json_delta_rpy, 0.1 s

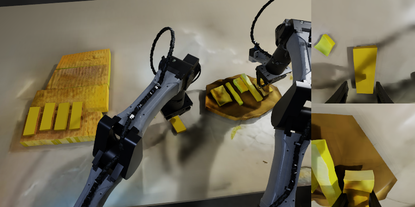R 464 -430 64, 1 -1 -100, 28 -96 1, 31. L 386 -84 41, 1 -4 -100, 33 -94 4, 44. Camera 23 22 707, 53 -6 -84, -12 -99 0

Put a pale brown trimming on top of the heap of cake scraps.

{"right": {"position": {"x": 0.4, "y": -0.2, "z": 0.0}, "grip": 0.31}, "left": {"position": {"x": 0.4, "y": -0.4, "z": 0.8}}}
